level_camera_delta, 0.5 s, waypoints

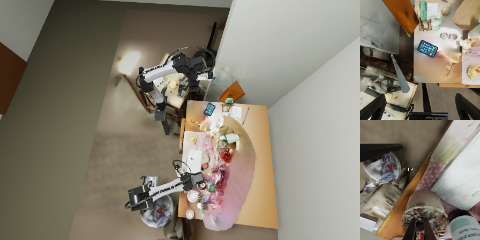R 32 1169 -21, 0 100 -5, 87 2 49, 12. L 119 937 558, 45 89 -3, -6 0 -100, 93. Camera 1236, 0 94 33, 100 0 0

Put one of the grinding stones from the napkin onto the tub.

R501511499500500499496
